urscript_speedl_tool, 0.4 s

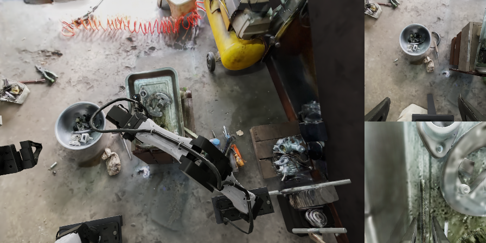R -166 786 266, -5 88 47, 99 -1 12, 18. L -427 514 92, -10 88 47, 98 1 18, 92. Camera 1156, 0 95 32, 100 0 0

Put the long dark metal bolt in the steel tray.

speedl(in_tool([0.014, -0.008, -0.012, 0.03, 0.03, 0.02]), a=5) # right
rq_move(201) # right
speedl(in_tool([0.000, 0.000, 0.000, 0.00, 0.00, 0.00]), a=5) # left
rq_move(0) # left
